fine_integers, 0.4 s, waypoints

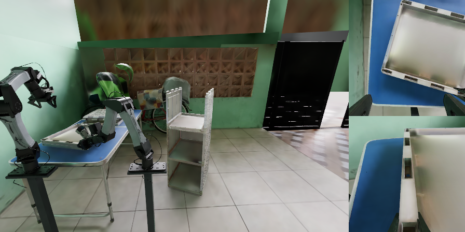R 188 147 60, 28 89 -37, 96 -29 2, 20. L 271 355 302, 45 -2 -89, -1 -100 1, 92. Camera -748 -421 537, 95 -5 -29, -5 -100 0
18810,14713,5981,-17297,-13082,-11940,1971,27134,35452,30225,30392,-36,7309,9220

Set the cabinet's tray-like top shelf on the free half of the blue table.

18966,14101,5139,-17272,-12944,-11845,0,27136,35448,30235,30390,-39,7316,9220
